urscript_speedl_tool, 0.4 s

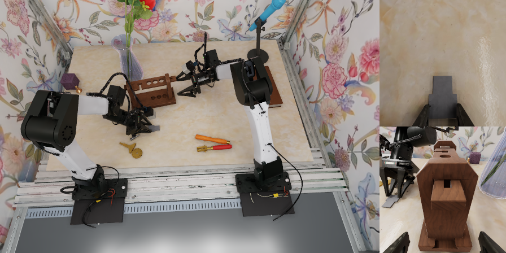R -60 756 610, -96 17 -23, -23 0 97, 77. L -186 814 435, 68 74 3, 8 -3 -100, 33. Camera 829, -1 88 47, 100 1 0

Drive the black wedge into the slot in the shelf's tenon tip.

speedl(in_tool([0.000, 0.000, 0.000, 0.00, 0.00, 0.00]), a=5) # right
rq_move(43) # right
speedl(in_tool([-0.001, 0.000, 0.001, 0.00, 0.00, -0.01]), a=5) # left
rq_move(255) # left
